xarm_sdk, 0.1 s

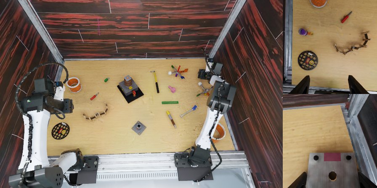R 594 -512 15, 73 -9 -68, -13 -99 0, 77. L 232 343 229, 37 3 -93, 7 -100 -1, 64. Camera -108 -8 936, 50 -3 -86, -3 -100 1
right.set_servo_cartesian([593.7, -511.7, 14.9, 180.0, -47.0, -7.2])
right.set_gripper_position(700)
left.set_servo_cartesian([231.6, 343.2, 228.8, -179.6, -21.5, 4.1])
left.set_gripper_position(580)

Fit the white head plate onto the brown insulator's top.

right.set_servo_cartesian([591.9, -511.8, 13.7, 179.9, -46.9, -7.3])
right.set_gripper_position(335)
left.set_servo_cartesian([231.6, 343.3, 228.8, -179.6, -21.6, 4.2])
left.set_gripper_position(590)
